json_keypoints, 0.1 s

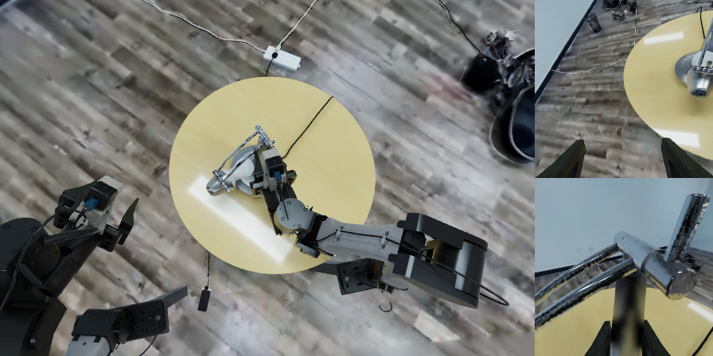R 326 -60 180, 99 13 -1, 13 -99 5, 27. L 255 235 242, 78 -37 -50, -57 -76 -31, 72. Camera 97 21 775, 26 -13 -96, -18 -98 8
{"right": {"points": [207.1, -75.0, 181.4, 323.2, -36.7, 178.7, 329.1, -83.3, 181.2]}, "left": {"points": [161.7, 279.6, 302.2, 229.3, 199.9, 227.6, 281.2, 269.8, 256.2]}}

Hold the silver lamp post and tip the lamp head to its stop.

{"right": {"points": [214.9, -88.4, 189.8, 328.7, -48.9, 189.6, 333.7, -68.3, 190.0]}, "left": {"points": [154.6, 256.7, 270.8, 219.3, 171.8, 199.3, 276.5, 231.3, 239.1]}}
